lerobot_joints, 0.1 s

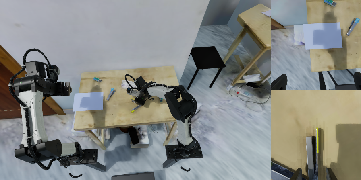R joints 32 115 75 -33 -9 -29, 347 -60 28, 16 28 -95, 88 -47 1, 34. L joints 12 77 98 -83 7 11, 276 348 318, 47 -2 -88, -2 -100 1, 94. Camera -166 -30 959, 55 -1 -84, -5 -100 -2
{"right_j1.pos": 32.2, "right_j2.pos": 115.3, "right_j3.pos": 74.9, "right_j4.pos": -33.1, "right_j5.pos": -8.8, "right_j6.pos": -28.6, "right_grip.pos": 36, "left_j1.pos": 11.9, "left_j2.pos": 77.1, "left_j3.pos": 97.7, "left_j4.pos": -83.4, "left_j5.pos": 6.6, "left_j6.pos": 11.0, "left_grip.pos": 100}

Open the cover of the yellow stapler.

{"right_j1.pos": 32.4, "right_j2.pos": 116.3, "right_j3.pos": 74.2, "right_j4.pos": -31.5, "right_j5.pos": -9.2, "right_j6.pos": -28.2, "right_grip.pos": 35, "left_j1.pos": 11.9, "left_j2.pos": 77.1, "left_j3.pos": 97.7, "left_j4.pos": -83.4, "left_j5.pos": 6.6, "left_j6.pos": 11.0, "left_grip.pos": 100}
